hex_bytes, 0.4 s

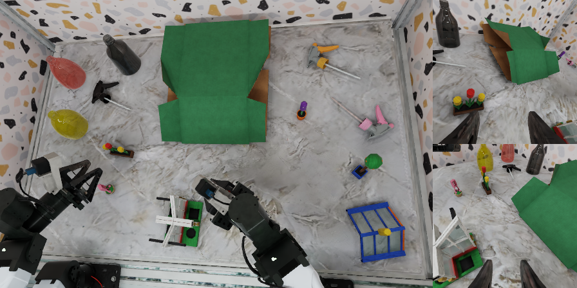R -137 697 93, -70 45 56, 60 -6 80, 32. L -435 674 146, 55 33 77, 83 -31 -47, 52. Camera 844, -17 95 27, 98 17 0

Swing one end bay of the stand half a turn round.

8055727CAA1E79E722B5F73E91581364974896D904
